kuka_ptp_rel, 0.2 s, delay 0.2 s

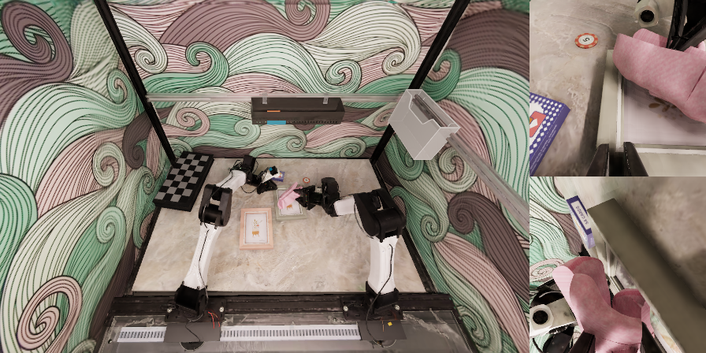R joints 13 123 60 30 -37 93, 468 -86 49, 52 74 -43, -55 -9 -83, 29. L joints -17 152 124 -32 51 53, 527 13 33, 8 -83 -54, -100 -10 0, 13. Camera -129 69 885, 65 -1 -76, -1 -100 0

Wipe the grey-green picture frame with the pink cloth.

R: PTP_REL {A1 0.09, A2 -0.60, A3 2.42, A4 -6.70, A5 0.25, A6 0.04}
R: GRIP(22.0)
L: PTP_REL {A1 0.01, A2 -0.17, A3 -0.45, A4 0.47, A5 0.03, A6 -0.01}
L: GRIP(12.5)
